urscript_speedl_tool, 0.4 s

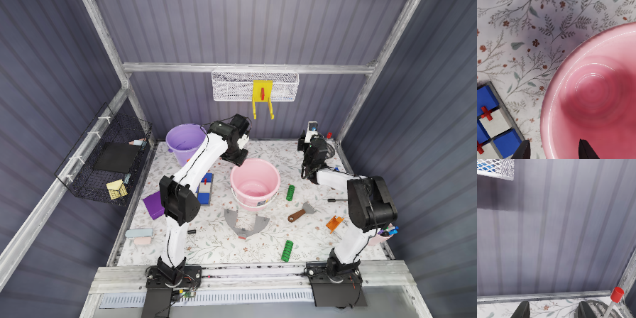R 330 613 679, 16 0 99, 98 -15 -16, 37. L -4 644 530, 15 94 29, 88 1 -47, 38. Camera 878, 1 76 64, 100 -1 0

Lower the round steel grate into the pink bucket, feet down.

speedl(in_tool([-0.096, 0.052, 0.034, -0.16, -0.02, 0.06]), a=5) # right
rq_move(152) # right
speedl(in_tool([-0.001, 0.000, -0.007, 0.00, 0.00, 0.02]), a=5) # left
rq_move(149) # left
